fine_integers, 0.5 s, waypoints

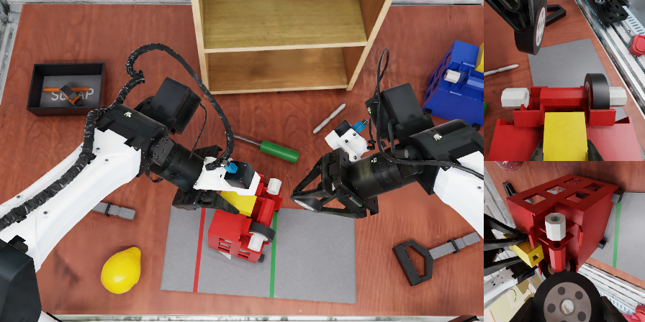R 232 -89 175, -11 72 -68, -25 -69 -68, 52. L 238 30 151, -25 -71 -66, -95 32 1, 30. Camera 22 22 855, 37 0 -93, 0 -100 0
23174,-8940,17500,-23254,2390,2502,5169,23807,2999,15055,13807,-19244,6165,2993

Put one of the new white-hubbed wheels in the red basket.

23484,-7880,16579,-23067,2204,2529,1113,23449,2513,14343,13359,-19055,6247,0
